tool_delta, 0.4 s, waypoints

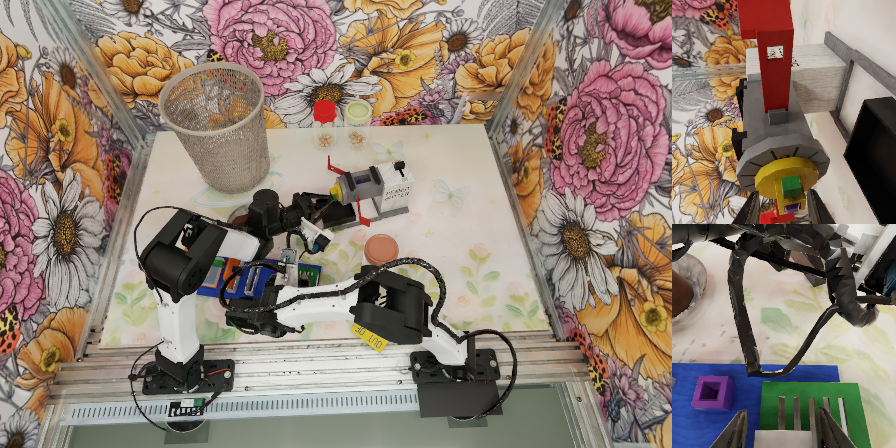R -99 871 364, 11 57 81, 99 1 -14, 44. L -20 821 548, 84 17 51, -18 98 -3, 31. Camera 937, 0 86 51, 100 0 0

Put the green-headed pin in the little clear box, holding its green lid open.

L498504520498499499499
